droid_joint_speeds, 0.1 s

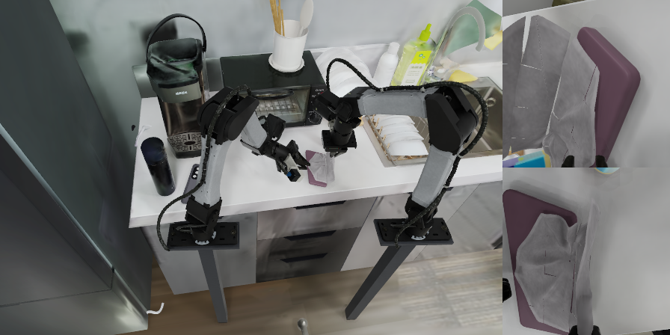R joints 43 98 68 -55 6 44, 249 -105 88, 14 0 -99, -2 -100 0, 8. L joints -36 113 47 17 46 117, 253 -21 29, -6 -84 -53, -21 53 -82, 15. Camera -481 180 902, 64 -1 -77, -2 -100 0

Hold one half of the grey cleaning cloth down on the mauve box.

[0.00, 0.00, 0.00, 0.00, 0.00, 0.00, 0.96, -0.02, 0.12, 0.02, 0.09, -0.02, -0.01, 0.93]
